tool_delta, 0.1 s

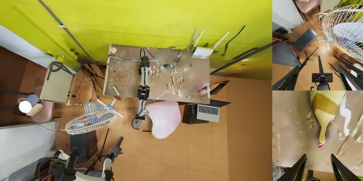R 69 1172 389, -1 100 0, 99 1 12, 62. L -485 945 -316, -36 90 26, 58 0 81, 93. Camera 1254, 0 98 17, 100 0 0

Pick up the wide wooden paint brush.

R508515513499500504500
